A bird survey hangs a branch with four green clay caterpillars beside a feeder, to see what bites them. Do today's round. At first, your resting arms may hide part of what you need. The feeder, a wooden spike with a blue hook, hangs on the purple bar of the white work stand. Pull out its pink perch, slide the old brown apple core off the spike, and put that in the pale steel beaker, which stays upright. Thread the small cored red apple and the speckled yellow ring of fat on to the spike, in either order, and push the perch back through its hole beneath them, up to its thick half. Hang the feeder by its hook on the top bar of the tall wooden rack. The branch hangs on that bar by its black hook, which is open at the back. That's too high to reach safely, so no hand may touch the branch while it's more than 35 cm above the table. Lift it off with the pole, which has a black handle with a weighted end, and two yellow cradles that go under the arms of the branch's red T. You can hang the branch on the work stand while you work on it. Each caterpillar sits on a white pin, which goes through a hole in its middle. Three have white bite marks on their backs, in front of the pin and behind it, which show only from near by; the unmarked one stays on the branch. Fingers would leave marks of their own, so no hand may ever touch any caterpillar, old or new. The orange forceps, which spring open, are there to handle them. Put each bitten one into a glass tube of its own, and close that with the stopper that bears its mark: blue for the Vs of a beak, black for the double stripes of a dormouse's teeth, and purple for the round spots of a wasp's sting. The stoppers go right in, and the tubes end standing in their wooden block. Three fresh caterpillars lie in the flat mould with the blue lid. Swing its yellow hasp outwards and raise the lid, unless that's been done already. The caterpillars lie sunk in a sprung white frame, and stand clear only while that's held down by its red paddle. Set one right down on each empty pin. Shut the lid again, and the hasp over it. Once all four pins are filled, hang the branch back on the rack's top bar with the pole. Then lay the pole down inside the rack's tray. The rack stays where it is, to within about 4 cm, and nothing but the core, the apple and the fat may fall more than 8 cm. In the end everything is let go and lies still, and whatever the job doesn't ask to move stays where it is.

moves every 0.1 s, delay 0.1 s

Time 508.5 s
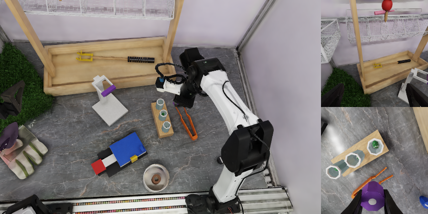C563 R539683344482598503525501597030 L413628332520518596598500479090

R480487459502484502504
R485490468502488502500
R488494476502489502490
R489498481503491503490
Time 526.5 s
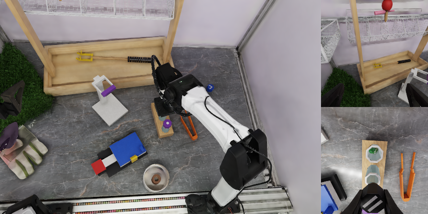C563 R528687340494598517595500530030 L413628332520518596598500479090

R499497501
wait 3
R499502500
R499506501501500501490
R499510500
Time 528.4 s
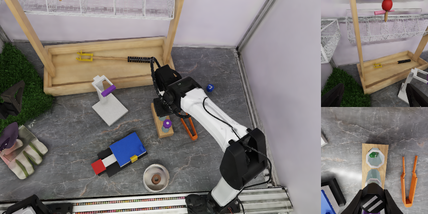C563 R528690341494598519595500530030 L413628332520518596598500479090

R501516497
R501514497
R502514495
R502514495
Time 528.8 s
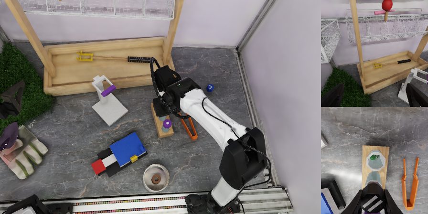C563 R527691342493598520595501530030 L413628332520518596598500479090

R503514495497500499490
R503514495497500498490
R503514495497500498490
R503514495497500498490
R503514495497500499490
R503514495497500498490
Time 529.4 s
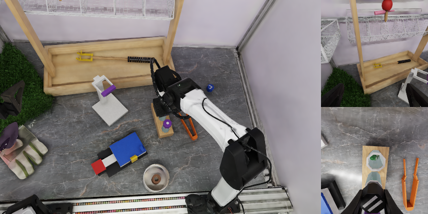C563 R527691342493598521595501530030 L413628332520518596598500479090

R502513495497500498490
R502514495496500498490
R503514495496500498490
R503513495496500498490
R503514495496500498490
R504509493496500498490
R505504490495500497490
R504499492496500498490
R503493493496500498490
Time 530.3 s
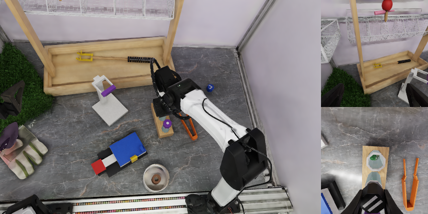C563 R527691342493598521595501530030 L413628332520518596598500479090

R503494493496500499490
R502494495
R501495497
R501495498
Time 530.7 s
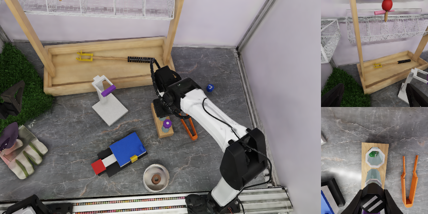C563 R528690340494598519595500530030 L413628332520518596598500479090

R501495499
R500496499
R500497499
hold
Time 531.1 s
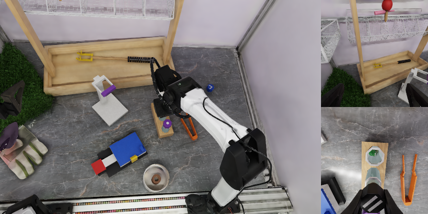C563 R528689340494598518595500530030 L413628332520518596598500479090

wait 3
R500501501
R500503501
R500504501
R500506501
R499507501
R499509501
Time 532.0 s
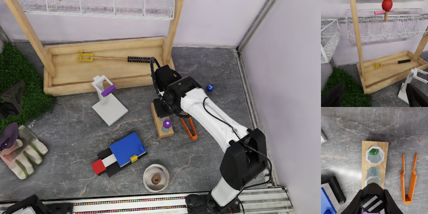C563 R528689340494598518595500530030 L413628332520518596598500479090

R499512501
R500514501501500500490
R500516500
R501516500500500499490
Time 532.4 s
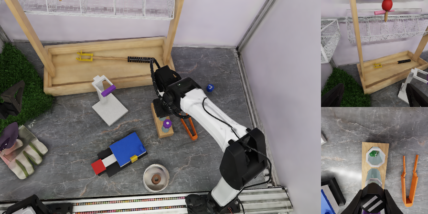C563 R528691340494598518595500530030 L413628332520518596598500479090

R500512501
R500509501
R501508500
R501508500
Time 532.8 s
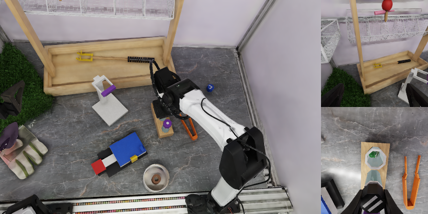C563 R528692340494598518595500530030 L413628332520518596598500479090

R501507500
R501508499
R501506499
R500504500
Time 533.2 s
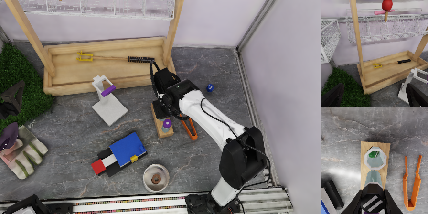C563 R528694340494598518595500530030 L413628332520518596598500479090

R501503500
R501503500
R501502500
R500503500
R500502500
R500502500
R501502500
R501502500
R501502500
R500502500
R500503500500500500518
R501502500500500500518
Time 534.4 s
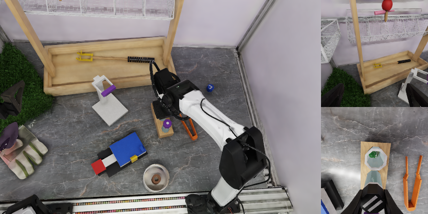C563 R528694340494598518595500530032 L413628332520518596598500479090

R501501500500500500513
R500496501
R499495501
R499495501
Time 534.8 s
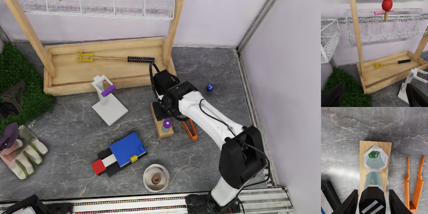C563 R528696340494598518595500530047 L413628332520518596598500479090

R500486501
R500477501
R504466501500499500500
R509460499499497500500
R523463499497493499500
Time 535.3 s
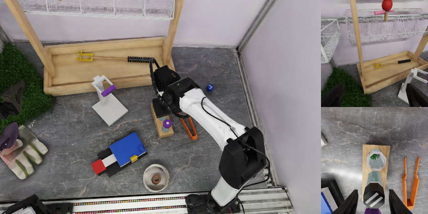C563 R527690342493598519595501530047 L413628332520518596598500479090

R536469500496489498500
R540474499496487498500
R540479502496485498500
R537482506497483500500
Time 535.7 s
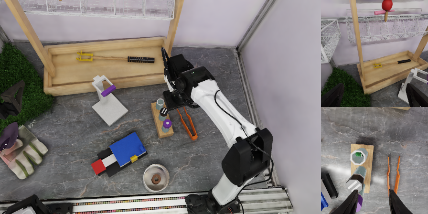C563 R537682345495599516594499535047 L413628332520518596598500479090

R537485511498483500500
R537493514498483500507
R534501516497483500507
R532506517496483501500
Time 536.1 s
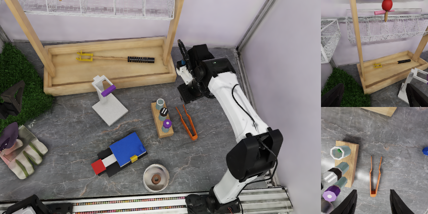C563 R551678352493598516589499545052 L413628332520518596598500479090

R532508519497484501500
R531507520498484502500
R530508520499485502500
R529510520499485502500
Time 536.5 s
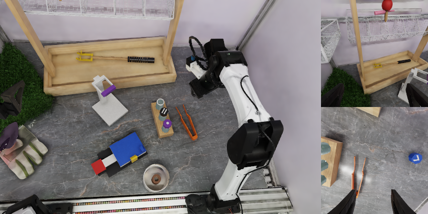C563 R564681361492599514583499556053 L413628332520518596598500479090

R528512521499486502500
R527512521499486503500
R526514522499487503500
R525515522499487503500
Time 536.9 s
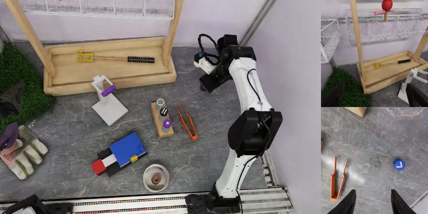C563 R573685369491599514578498563053 L413628332520518596598500479090

R524516521499488503500
R514512512498490503500
R510512507498491503500
R508511506498492504500
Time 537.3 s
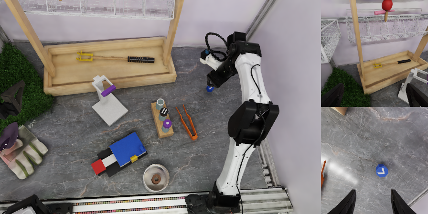C563 R582690378490598515573498568054 L413628332520518596598500479090

R508512507499493504500
R509514507498495504500
R507512503498495503500
R502511501498496503500
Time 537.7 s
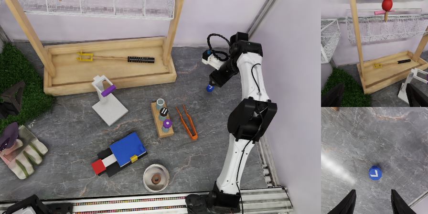C563 R586694382488598514569498572054 L413628332520518596598500479090

R498510498498496503500
R497510497498497503500
R498513498498498503500
R498516498498498503500
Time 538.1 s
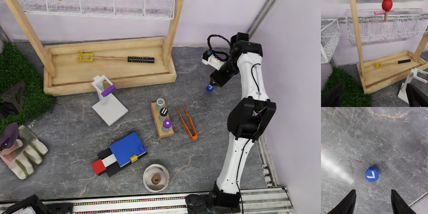C563 R586695382488598514568498573054 L413628332520518596598500479090

R498516498498498503500
R498513498498499503500
R498509498499499503500
R498507498499499503500
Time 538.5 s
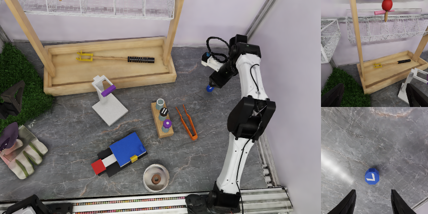C563 R586697383488598514568498574054 L413628332520518596598500479090

R498507497498499504500
R498504497498499504500
R498504497498499503500
R498503497498499503500
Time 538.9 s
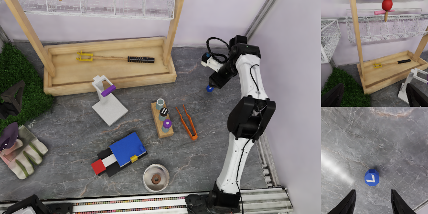C563 R586698383487598513568499574054 L413628332520518596598500479090

R498502498
R498500499
hold
hold
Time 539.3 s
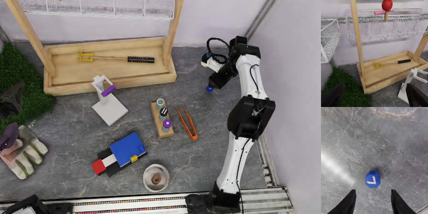C563 R586699382485598512567501574054 L413628332520518596598500479090

hold
hold
hold
hold
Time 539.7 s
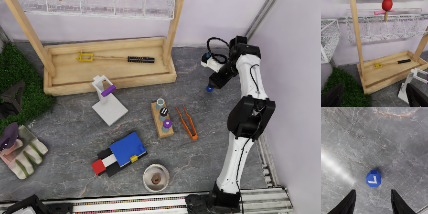C563 R586699382485598512567501574054 L413628332520518596598500479090

R500502500501499499500
R500503500500497499500
R500503500
R500502500
R500508504502499499500
R501514507504500499500
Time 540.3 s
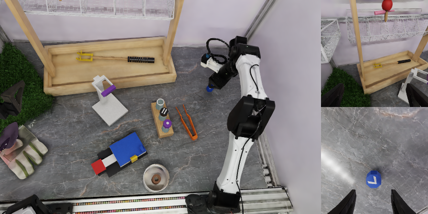C563 R586699382485598512565501576054 L413628332520518596598500479090

R501520505
R500518504503500499500
R500511505504500499500
R501502506504500499500
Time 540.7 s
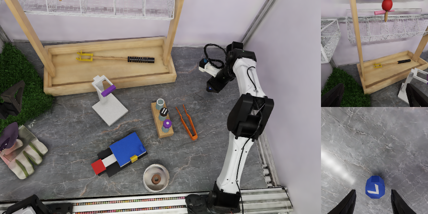C563 R586707381484598510565503576054 L413628332520518596598500479090

R500501505503500499500
R500501504503500499500
R500505503
R500505501
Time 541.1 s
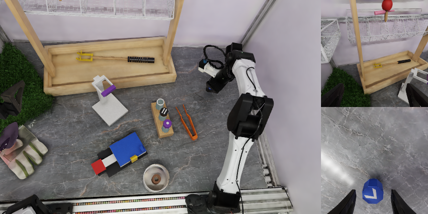C563 R586709382485598511565502576054 L413628332520518596598500479090

R499505500
R499504500501500500500
R499504500
hold
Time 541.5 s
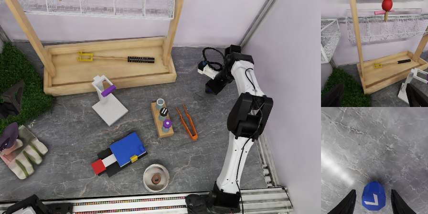C563 R586711382485598510565502576054 L413628332520518596598500479090

hold
hold
hold
hold
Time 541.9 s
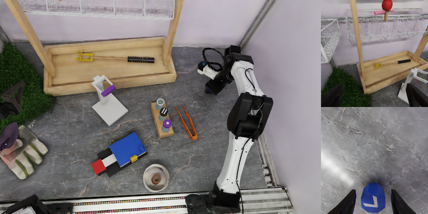C563 R586712382485598510565502576054 L413628332520518596598500479090

R500497501
R500495501501500500469
R500495501501500500469
R500495501501500500483
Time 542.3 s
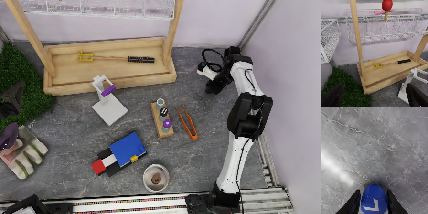C563 R586713382485598511565502576035 L413628332520518596598500479090

R500495501501500500493
R500495501501500500493
R500495501501500500493
R500495501
R500495501
R500495501
R500495501
R500496501
R500498501
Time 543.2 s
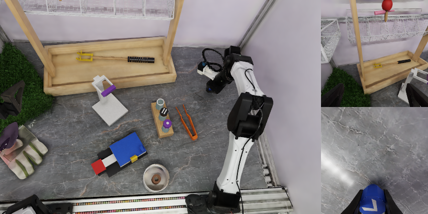C563 R586712382484598511565502576030 L413628332520518596598500479090

hold
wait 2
R500491500
R500483500
R491472496500503499490
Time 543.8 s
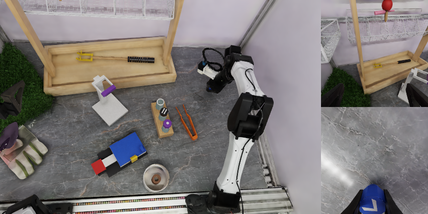C563 R586711382484598512565501576030 L413628332520518596598500479090

R482466491499505499490
R468463482498509500490
R456464478497512499504
R453473475496514500500
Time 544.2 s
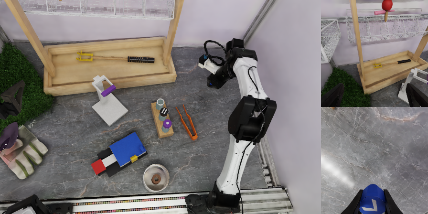C563 R581698381485597516569499573030 L413628332520518596598500479090

R457482476495516499490
R467491478495516499490
R471495479495517498504
R470494480496517498500
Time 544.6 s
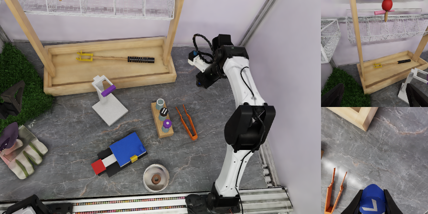C563 R565688373485598516577501564030 L413628332520518596598500479090

R469493481497516498490
R466492481497516498490
R466494481497517498504
R468496481497517498500
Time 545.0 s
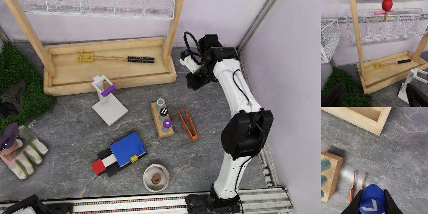C563 R553683367487598518584502555030 L413628332520518596598500479090

R468500480497518498490
R467501480497518498490
R468501481498518497504
R467503482498518497500
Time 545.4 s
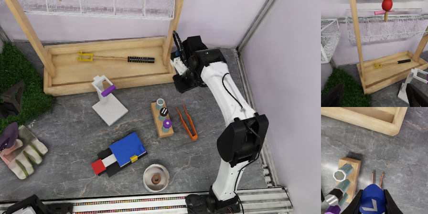C563 R542680362488598518589503545030 L413628332520518596598500479090

R469505482498518497490
R474507484498517497490
R484508489499514497504
R489511493500513497500
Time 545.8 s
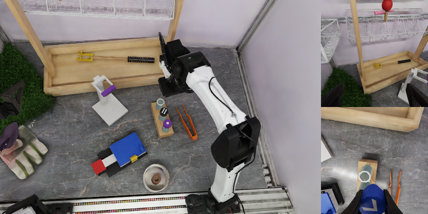C563 R528680355489598518594505533030 L413628332520518596598500479090

R492513496501511497490
R490513499502509497490
R490512501503507497504
R494512503503506497500
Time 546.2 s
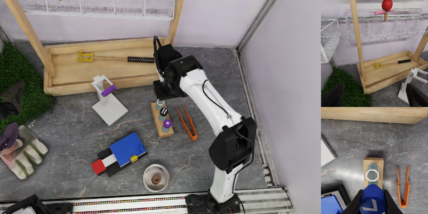C563 R526682352491598517596504526030 L413628332520518596598500479090

R499514503502504497490
R502515503501503497490
R502515503501503497504
R501515503501502497500
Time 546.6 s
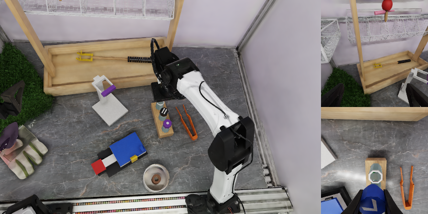C563 R524684352491598517597504524030 L413628332520518596598500479090

R501513503502502497490
R501511503502502497490
R501508504502502497504
R501506504502501497500
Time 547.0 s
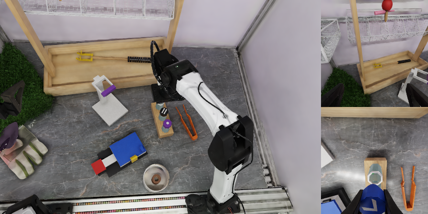C563 R525686351492598516597504523030 L413628332520518596598500479090

R501505504502501497490
R501506504502501497490
R501506503502501497504
R500506502
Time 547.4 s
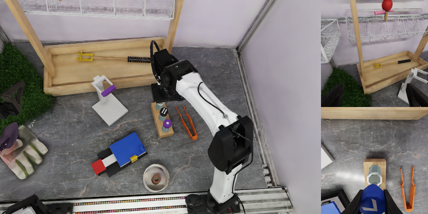C563 R525686352493598518597503522030 L413628332520518596598500479090

R500504501500501498490
R500503501
R501503500499500499504
R500503500
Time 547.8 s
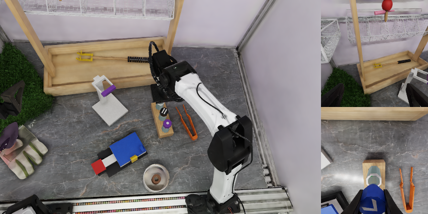C563 R525687352495598519598501521030 L413628332520518596598500479090

R500503500499500500490
R500502500
R500502500499500500504
R500502500
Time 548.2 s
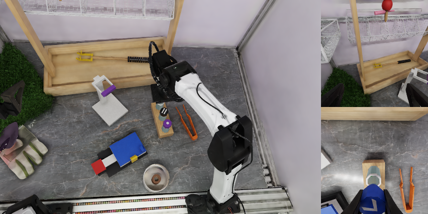C563 R525687352495598519598501521030 L413628332520518596598500479090

R500502500499500500490
R500502500
R500502500499500500504
hold
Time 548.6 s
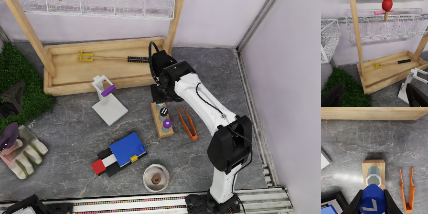C563 R525688352495598519598501521030 L413628332520518596598500479090

R500499500500500500490
hold
R500499500500500500504
hold
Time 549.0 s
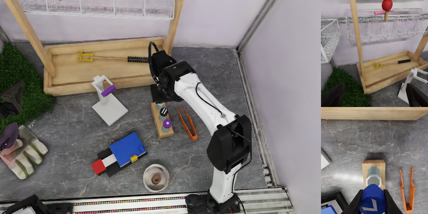C563 R525688353495598519598501521030 L413628332520518596598500479090

R500500499500500500490
hold
R500500499500500500504
R500503500
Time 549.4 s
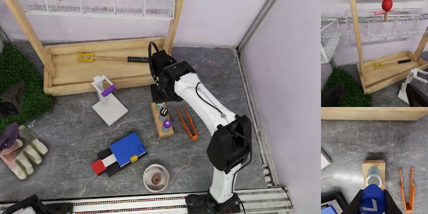C563 R525687353495598519598501521030 L413628332520518596598500479090

R499507501501500501490
R500511500
R501514498500500500504
R500509499
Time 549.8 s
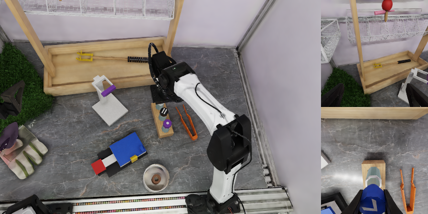C563 R525690352495598518598501521030 L413628332520518596598500479090

R499503501501500501490
R499503502
R499505501
R499506501501500501504
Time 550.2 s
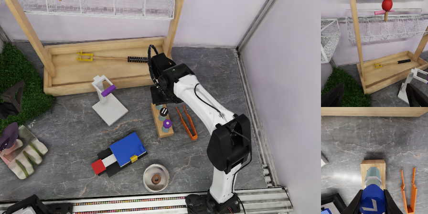C563 R525691352495598518598501521030 L413628332520518596598500479090

R500508500
R499508501501500501490
R499509502
R499510502
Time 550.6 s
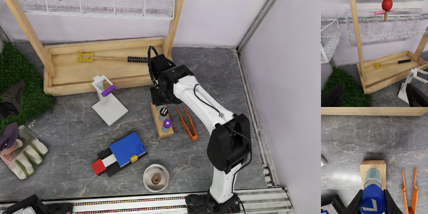C563 R525692352496598518598501521030 L413628332520518596598500479090

R499513501501500501504
R499513501
R499513501500500500490
R499513501
